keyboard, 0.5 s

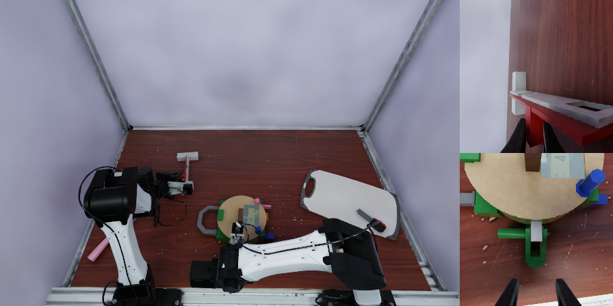R 11 790 258, 9 87 49, 99 -5 -10, 35. L -217 825 597, 45 41 79, 4 88 -48, 18. Camera 862, -1 75 66, 100 2 0

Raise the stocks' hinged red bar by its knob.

R> x1 L> d1 r11 w2 k1 x3
